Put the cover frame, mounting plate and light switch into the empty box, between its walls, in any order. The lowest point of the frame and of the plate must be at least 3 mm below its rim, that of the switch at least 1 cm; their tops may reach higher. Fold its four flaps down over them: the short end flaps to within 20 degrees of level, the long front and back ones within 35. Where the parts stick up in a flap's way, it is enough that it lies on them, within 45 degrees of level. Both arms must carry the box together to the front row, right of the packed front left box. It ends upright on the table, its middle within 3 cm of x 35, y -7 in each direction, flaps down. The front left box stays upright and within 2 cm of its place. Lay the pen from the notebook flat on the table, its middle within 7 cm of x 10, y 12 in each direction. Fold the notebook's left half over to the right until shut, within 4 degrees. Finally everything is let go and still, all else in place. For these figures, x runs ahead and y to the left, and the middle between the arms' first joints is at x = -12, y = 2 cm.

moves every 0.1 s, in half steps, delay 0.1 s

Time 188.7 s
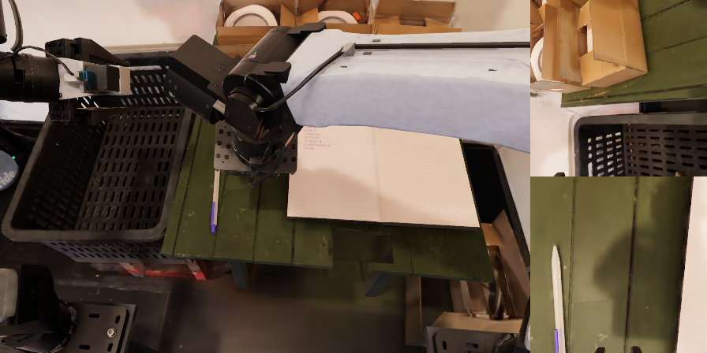C559 R496615329490593535599512496015 L448601354564561548491568427064

R548464516511502528494 L544506486520518501500
R552464517510500530494 L550508484522520501500
R571466513510502532495 L562516476524524501500
R555464515511500528500 L548510484520520501500
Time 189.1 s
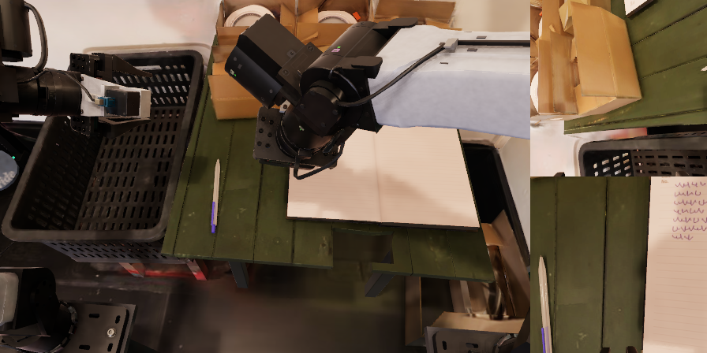C559 R507612331481591538597523493009 L456604350569557545483573434064

R548462516513500528500 L544508490522518501500
R552468517510498530500 L548510490524520501500
R569474513510498530500 L557516481526522501500
R555474515509500525500 L544512488522518501500
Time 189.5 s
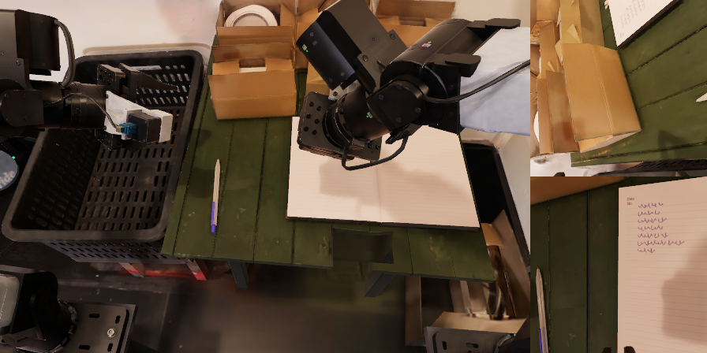C559 R519608333472587541593535490008 L465606346575553540475578443064

R546474516513496526495 L541508491524516501500
R548480520513496528495 L547508492526516501500
R568488521512496530500 L559518483526520503500
R550482519511496526500 L542518489520514503500
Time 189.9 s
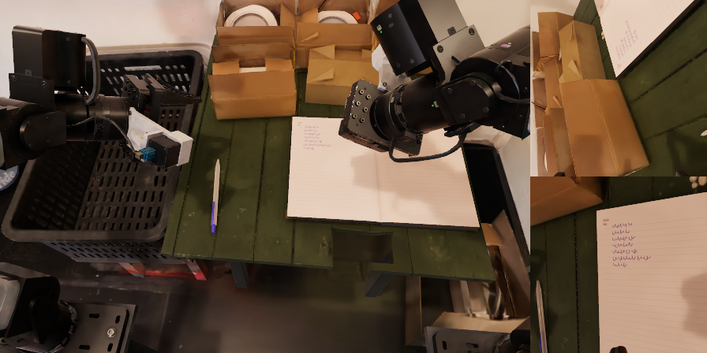C559 R530607336464582544588545487000 L474608342579549535469583454064

R542480522515494526500 L539516495520512503500
R541486524514492528500 L543516494524514503500
R561494526514494530500 L556522487526520503500
R548490522515494524500 L543520492520514503500
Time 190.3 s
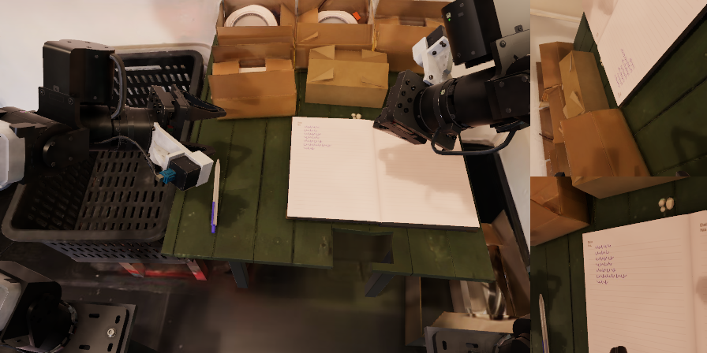C559 R542607340457577547582555485000 L482610338583547530464586465064

R540484521517490526500 L539518495522512501500
R539484525518490529500 L543518495522512501500
R559492530518494531500 L552524489524516501500
R544498522515494524500 L539520495520512501500
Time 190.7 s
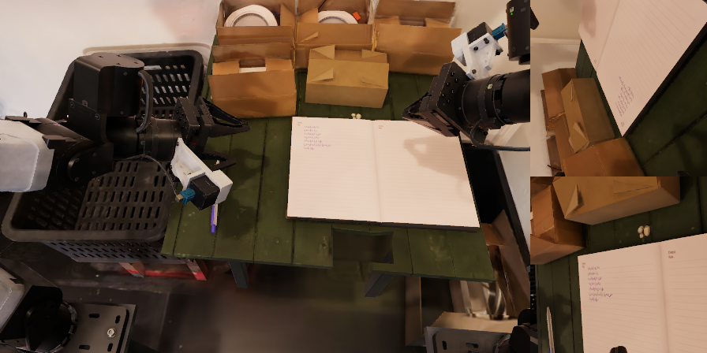C559 R552606345450569552574565485000 L490614335585546525460588475064

R538500519515490524500 L539524497520510501500
R536494521515490522500 L540528499520508499500
R532494518516490520500 L536530501516506500500
R519490512514492514500 L530532502514504500500
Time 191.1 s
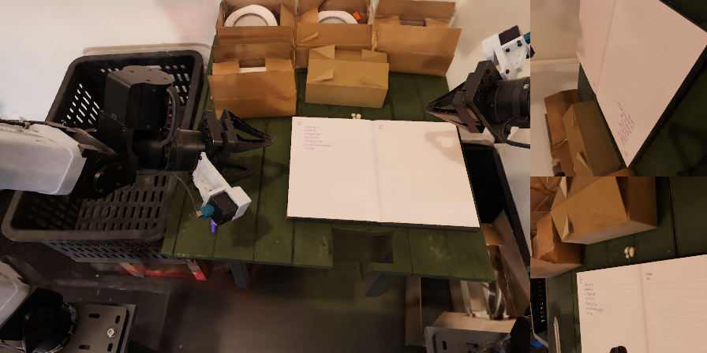C559 R561609348444564554567572484000 L497619332587545520458589483064

R499480508515490510500 L523526509514500498500
R495478507515490508500 L521528511512498498500
R497482508511492506500 L517526508510498499500
R497484508511494506500 L511520509508496499500
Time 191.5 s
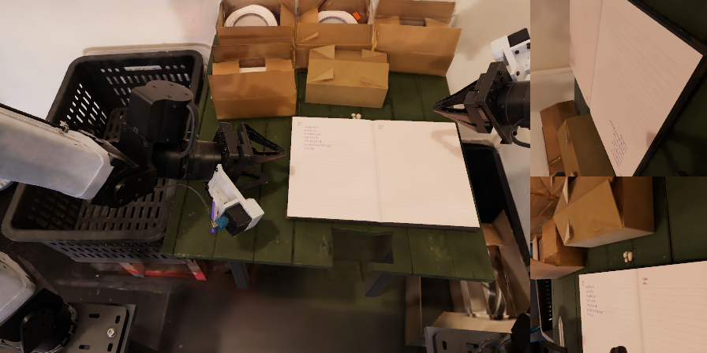C559 R562609348441560553565575488000 L501623332587544520457590487064

R499484508512496504500 L509516511506496499500
R499484506512496504500 L507516509506496499500
R499484506510498503500 L507520509504496501500
R499486506510498503500 L507518507
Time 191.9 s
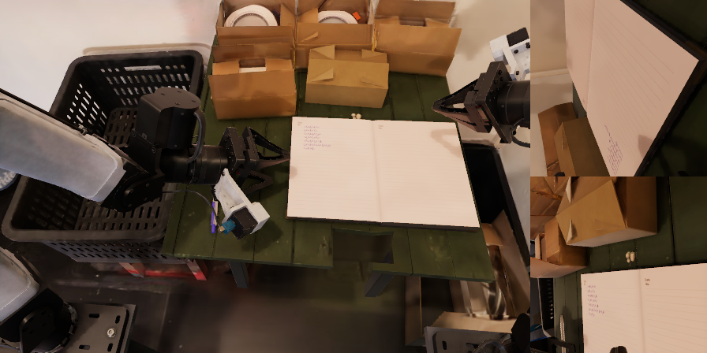C559 R561609349440560553565575488000 L503626333588544520458590489064

R499486504510498503500 L505514509
R499486504510498503500 L503510508504496499500
R499486504508498503500 L503508508504494499500
R499488504508498503500 L503508508
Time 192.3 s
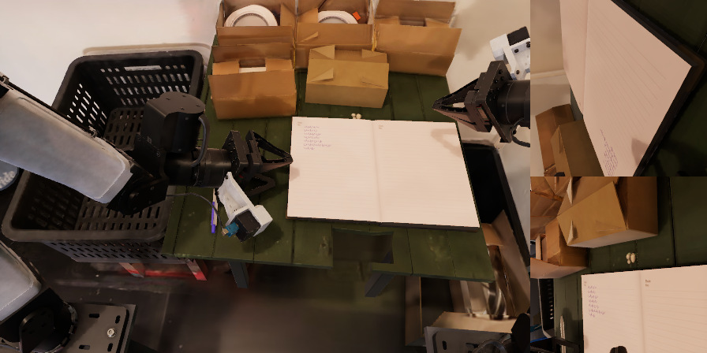C559 R562608349440560554565575489000 L503627333588543521458590490064

R499488504508498503500 L501508506
R499486504508498503500 L497506506
R499486504508498503500 L497506506
R499488504508498503500 L497508506
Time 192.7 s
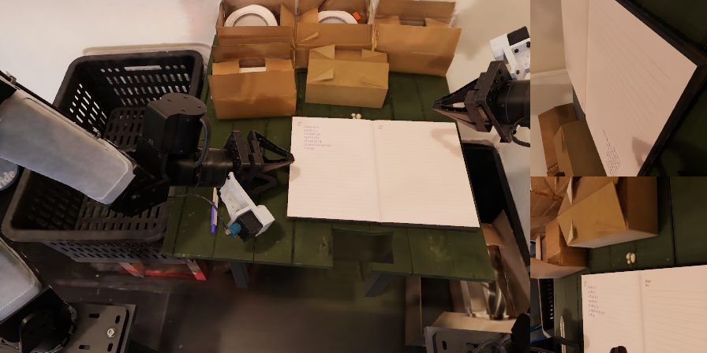C559 R562608349440559554565575489000 L504627333588543522458590491064

R499488504508498503500 L495508505
R499488504508498503500 L497508506
R499488504508498503500 L497508506
R499486504508498503500 L495508505
R500488502508498503500 L495508505
R500490502506498503500 L495508505
R498492500 L497508506
R498494500 L498508504
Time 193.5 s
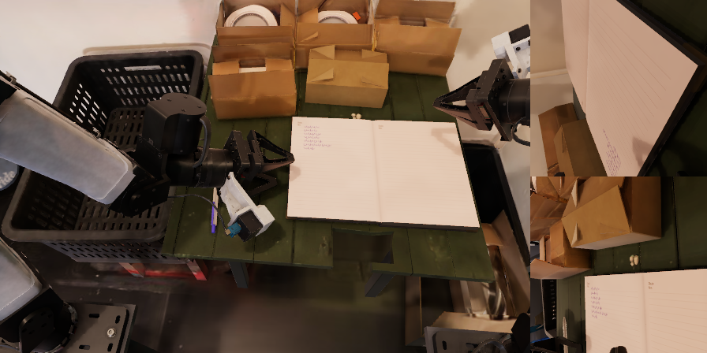C559 R562608349439558554564576490000 L504627333588543522458590491064

R498494500 L496508503
R500494500 L496508503
R500494500 L496508501
R498494500 L496508501
R498496500 L496508501
R498496500 L496508501
R498496500 L496508501
R498496500 L496508501
R498496500 L496508501
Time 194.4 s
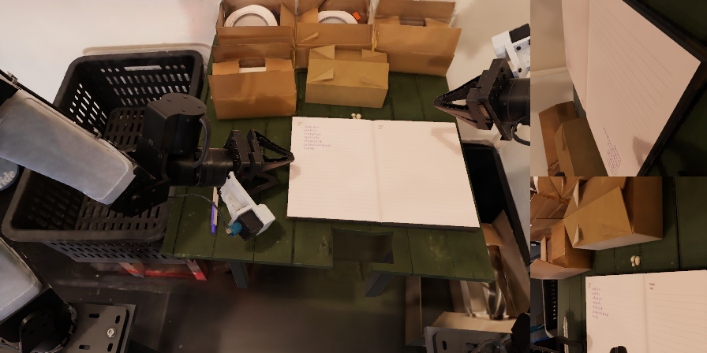C559 R562607350439558555564576491000 L504627334588543523458590490064

R498496498 L498506500
hold
hold
hold
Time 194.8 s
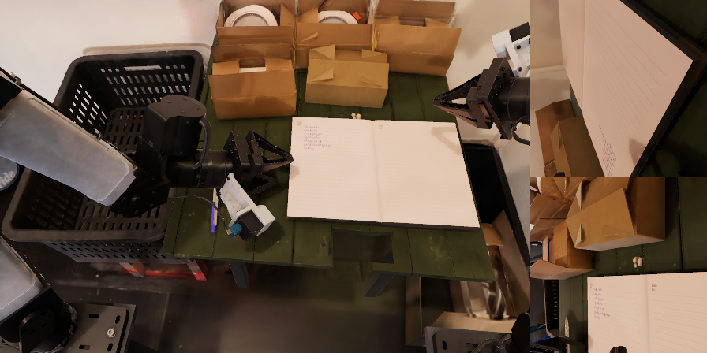C559 R561607350439557555564577492000 L503628334587543524458590490064

hold
L502504498
L506508497
L513514496
L519516496
L525512497
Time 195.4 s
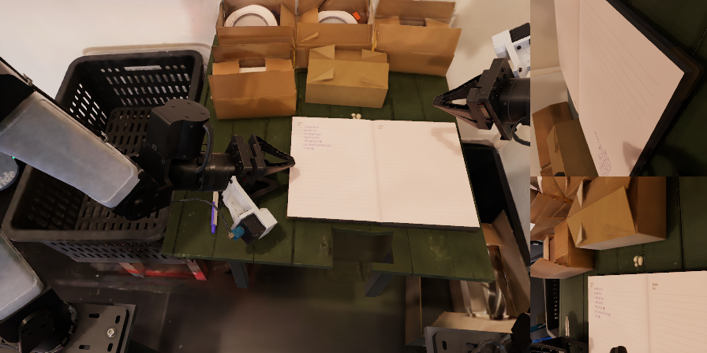C559 R561607349439557555564577492000 L505629333587543523458590490064

L528512500
L532512500
L532514500496496503500
L524508501495496505500
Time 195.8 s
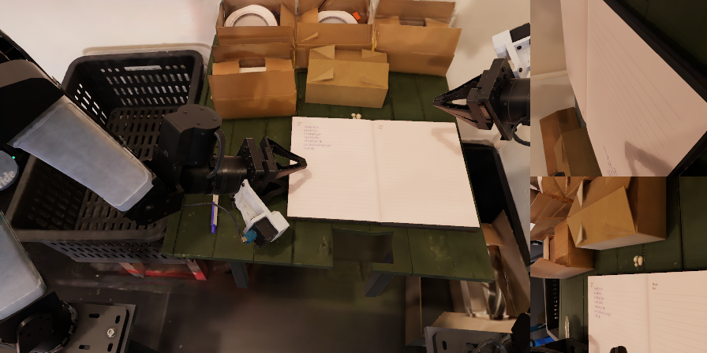C559 R561607349439557555564577492000 L510629332588540523460591492064

L516502502495496505500
L512486502495498505500
L510468501495498505500
L514448500
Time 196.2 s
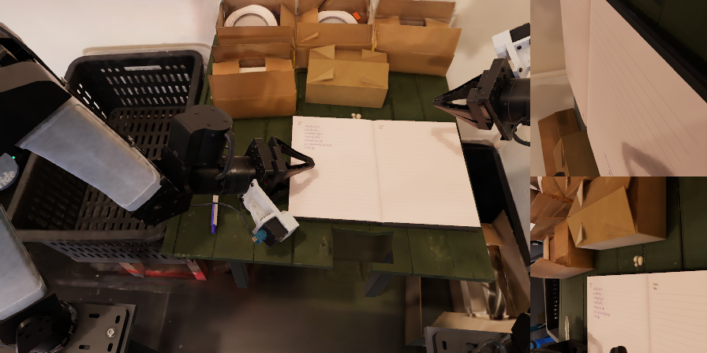C559 R561607349439557555564577492000 L512629332587543524458590490064

L520428501
L534412500
L546402500
L561400500503502494494
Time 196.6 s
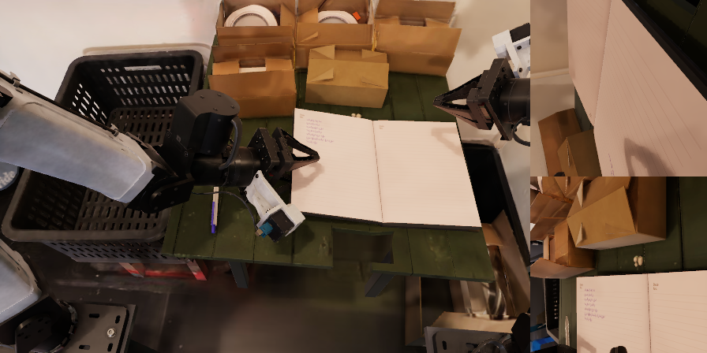C559 R561607349439557555564577492000 L515621332586546523456589488064

L567402499503500494494
L552424501501498496494
L553434499500498498489
L561434500500498498490
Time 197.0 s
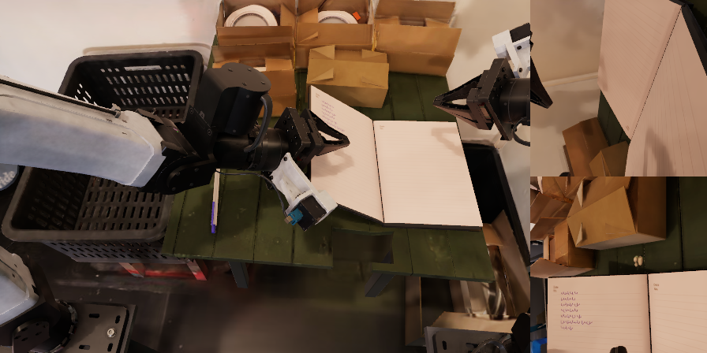C559 R561607349439557555564577492000 L524612331586546523456589488053

L559436500503498494495
L571440499503498494500
L575456500
L558468504
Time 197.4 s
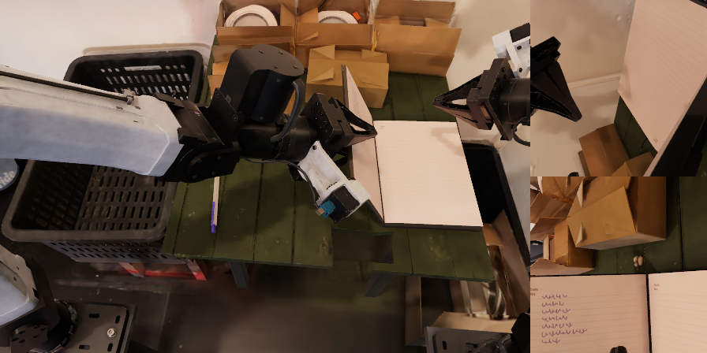C559 R561607349439557555564577492000 L534605330587544523457590490048

L560474502
L560480502
L572484501
L577488500
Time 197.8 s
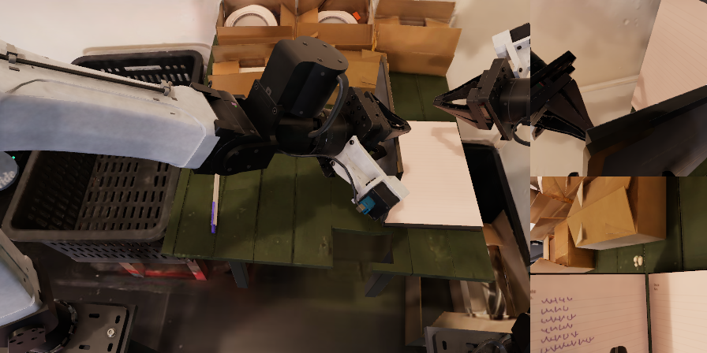C559 R561607349439557555564577492000 L545603329587544523457590490048

L564494500
L556496501
L538494503
L523490507
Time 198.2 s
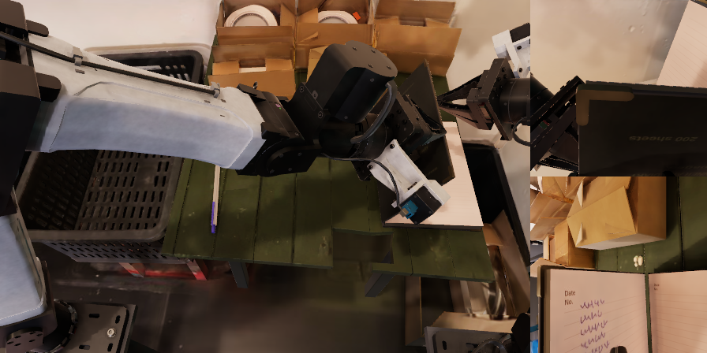C559 R561607349439557555564577492000 L554604328587544523457590490048

R508508501 L497484508
R512516500 L479480509
R522530499 L451474508
R526540499 L425464504
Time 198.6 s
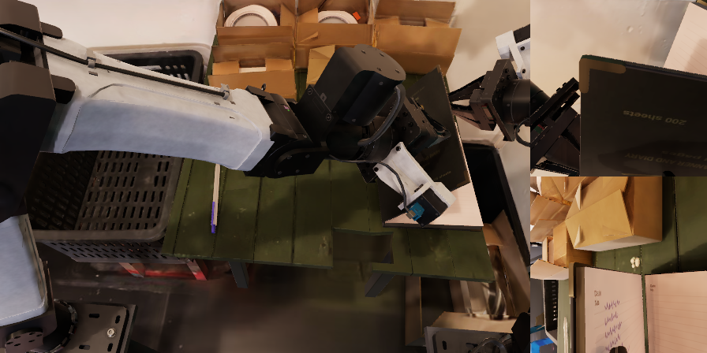C559 R563608349440556556564576492000 L553607327585547523455588488048

R526544501498496500500 L420446508503500494500
R524548501 L422434508505502491500
R520546501500494500500 L421442504505504493500
R518548498500494500500 L415456499503506494500
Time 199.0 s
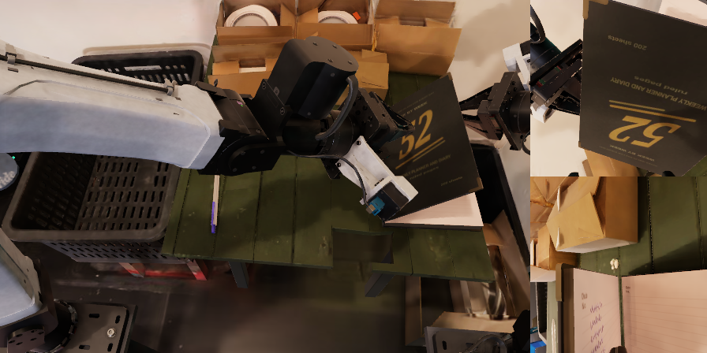C559 R569614349440557556564576491000 L539601329585545526457589487048

R518546498500494502500 L413460499502506496500
R516544498502494502500 L414460497504508497500
R515540496 L418462495504508497500
R515538492 L424466494502508498500
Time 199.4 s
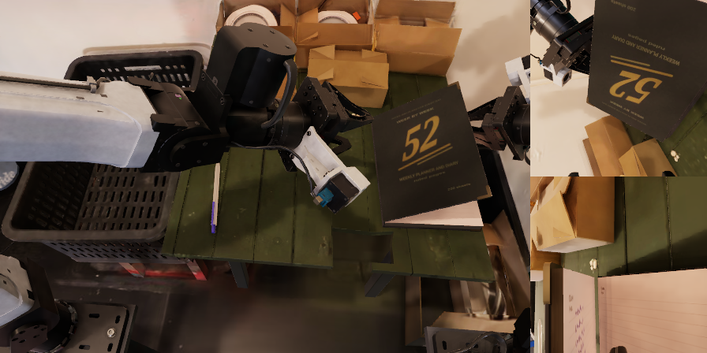C559 R573620349440557556565576492000 L525597330586544526458590487048

R520536488 L430470493502508498500
R524532483 L451478490502510500500
R527530479 L471486488502510500500
R525524475498494504500 L487490488502508500500
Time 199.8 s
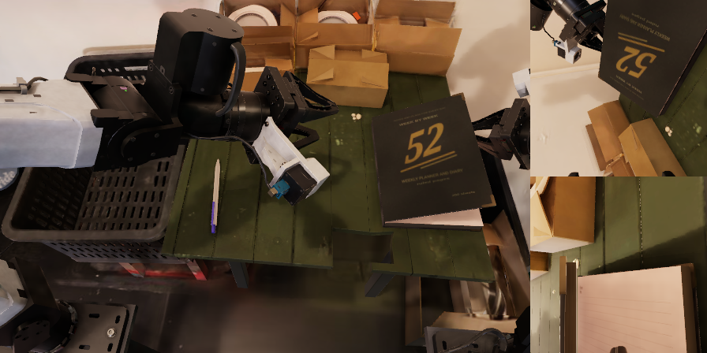C559 R578624348441557557565575493000 L517594330586543526459590488048

R524522473495494505500 L493494491502506500500
R523510477493494505500 L493492493
R524494485496494503500 L493488493
R517462492496494498500 L495488493
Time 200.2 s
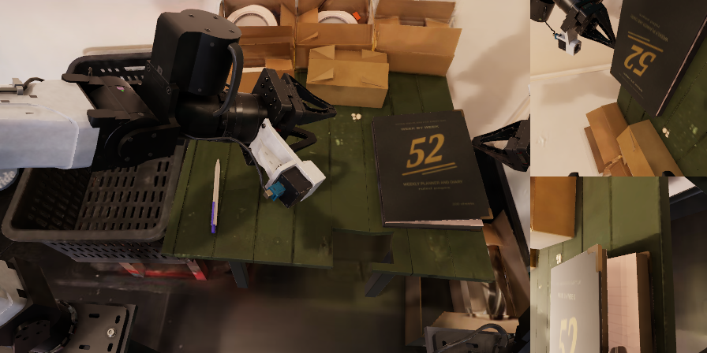C559 R584626345441558557566575493000 L516595330586544525458590488048

R509444491495494493500 L495486495
R499454490493496495500 L495486495
R499450490491498491500 L495486493
R500460488489498491500 L495486495
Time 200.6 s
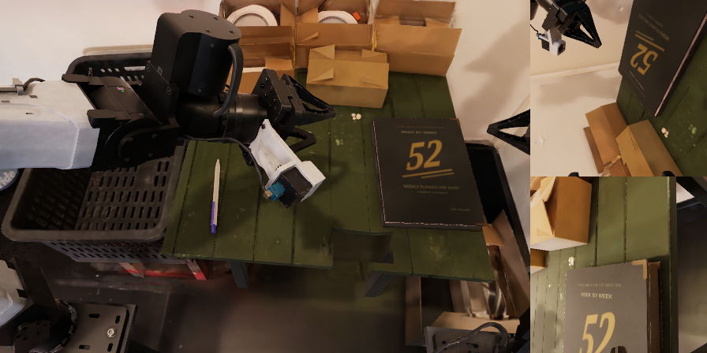C559 R586617345442558557569572496000 L516595330586544525458590488048

R499460490487500490500 L495486495
R501462490489500491500 L495486495
R497472490489500491500 L495486495
R495480491489500493500 L495486495
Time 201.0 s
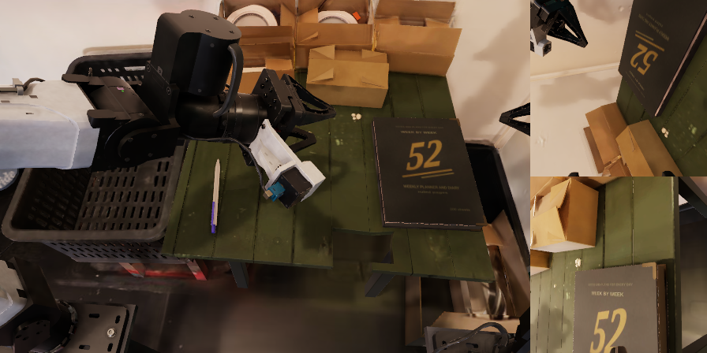C559 R587611345446562557573569495000 L516595330586544525458590488048

R495484491489498494500 L495486495
R497482496491500495500 L496490498
R499480496493500493500 L498496498
R497480496493500493500
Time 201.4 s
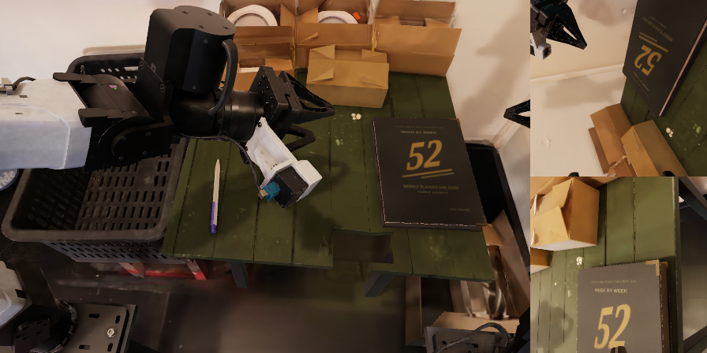C559 R587608344447564556574567494000 L516593329587543524458590490048

R499482496493500495500
R498486498494500497500
R498492498494500497500
R496496498494500497500
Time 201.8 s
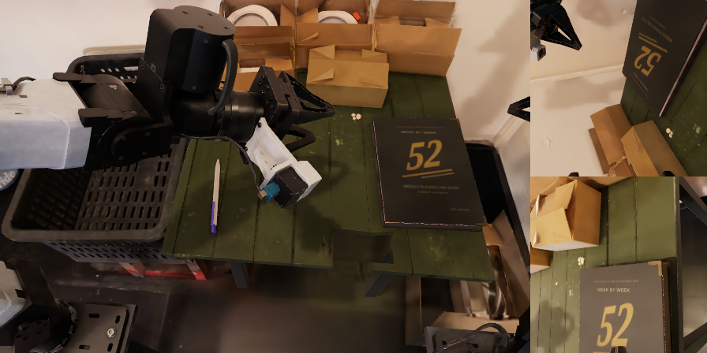C559 R587606344448565555575566493000 L516593329587543524458590490048

R498496498494500497500
R496494498494500497500
R496494498
R498494500
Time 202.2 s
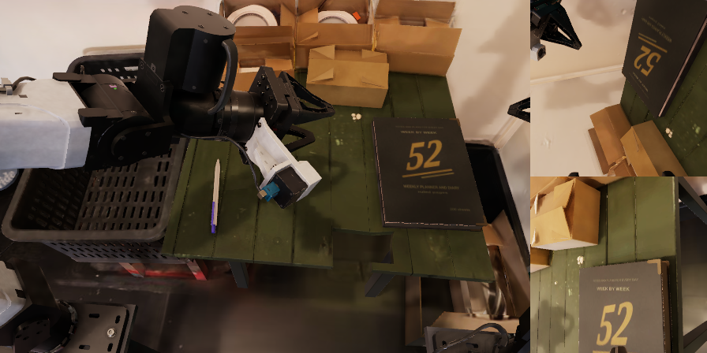C559 R587607344448565555575565493000 L516593329587543524458590490048

R498494500
R498494500
R498494500
R498496500
R498496500
R498496500
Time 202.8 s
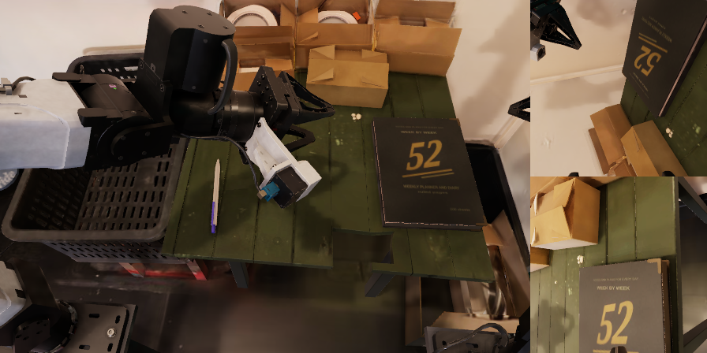C559 R587606344449566555576565493000 L516593329587543524458590490048

hold
hold
hold
hold
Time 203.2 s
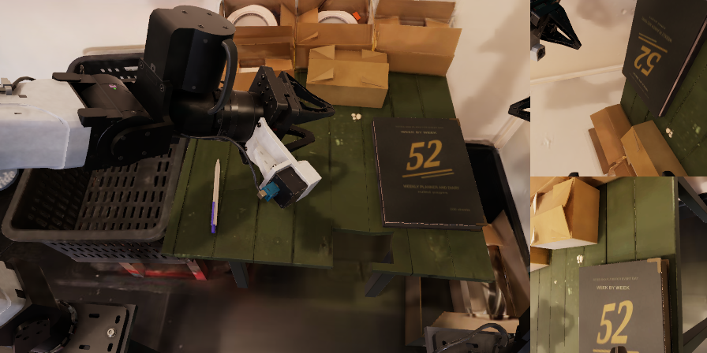C559 R587606344449566555576565492000 L516593329587543524458590490048

hold
hold
hold
hold
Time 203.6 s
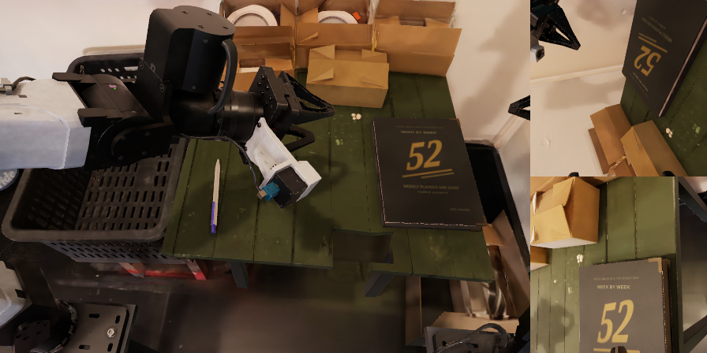C559 R587606344449567554576564492000 L516593329587543524458590490048

hold
hold
hold
hold
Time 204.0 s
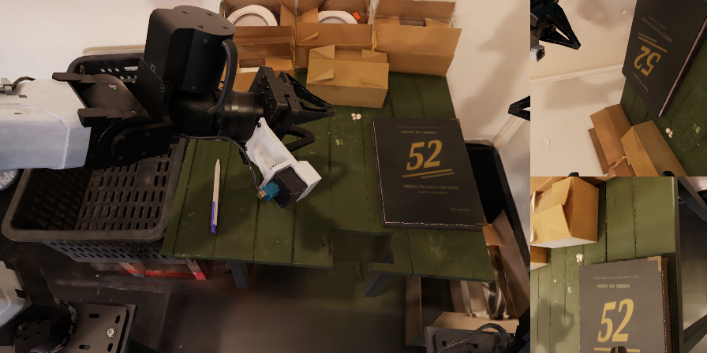C559 R587606344449567554576564492000 L516593329587543524458590490048

hold
hold
hold
hold
